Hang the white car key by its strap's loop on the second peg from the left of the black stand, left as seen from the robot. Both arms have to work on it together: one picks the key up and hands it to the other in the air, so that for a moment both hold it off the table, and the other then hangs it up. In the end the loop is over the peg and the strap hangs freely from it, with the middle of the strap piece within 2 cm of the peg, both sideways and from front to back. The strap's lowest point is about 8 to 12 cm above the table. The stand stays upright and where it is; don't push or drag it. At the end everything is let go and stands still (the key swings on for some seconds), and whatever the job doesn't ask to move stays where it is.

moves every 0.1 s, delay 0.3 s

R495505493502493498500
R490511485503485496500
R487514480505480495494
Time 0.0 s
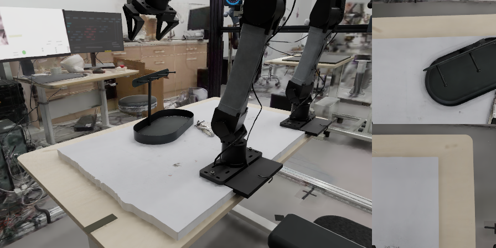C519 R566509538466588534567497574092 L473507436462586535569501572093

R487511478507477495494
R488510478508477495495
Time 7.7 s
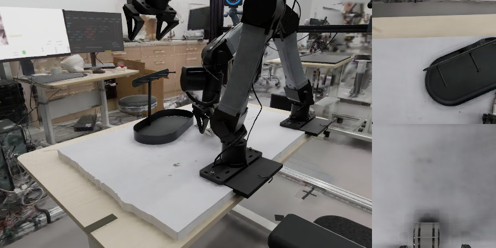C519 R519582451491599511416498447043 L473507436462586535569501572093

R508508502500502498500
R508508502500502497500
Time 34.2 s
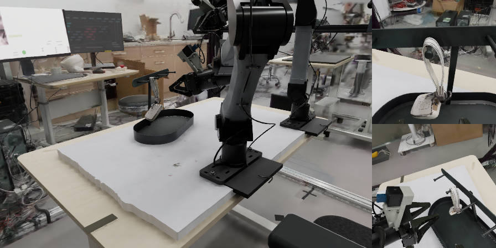C519 R511501487434537435439525575033 L490545454410527534536502593043

hold
hold
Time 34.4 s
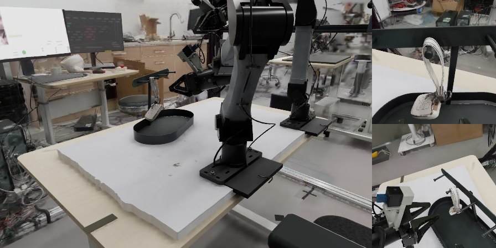C519 R511501487434537435439525575033 L490545454410527535536502593043

hold
hold
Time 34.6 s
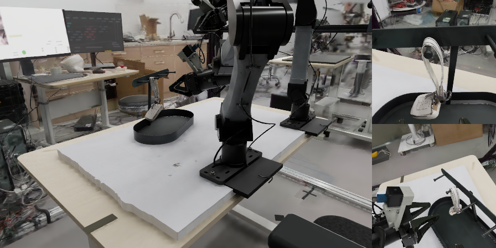C519 R511501487434537435439525575033 L490545454410527535537502593043

hold
hold
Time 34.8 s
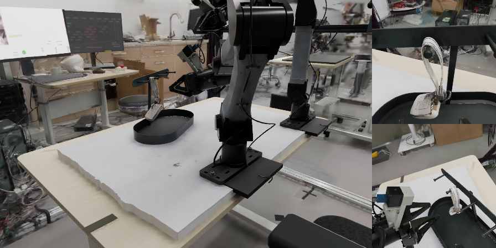C519 R511501487434537435439525575033 L490545455410528535537502593043

hold
hold
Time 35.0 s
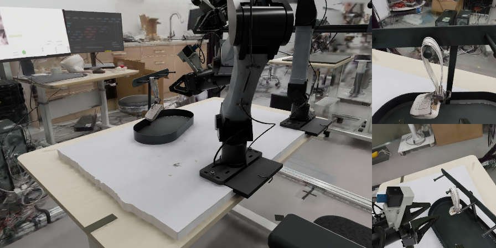C519 R511501487434537435439525575033 L490545455410528535537502593043

hold
hold
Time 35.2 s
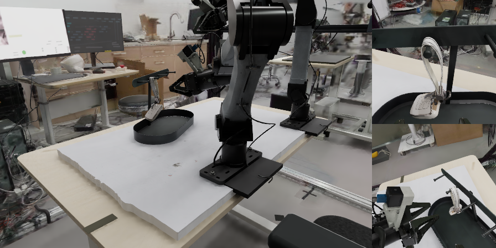C519 R511501487434537435439525575033 L490545455410528535537502593043

done
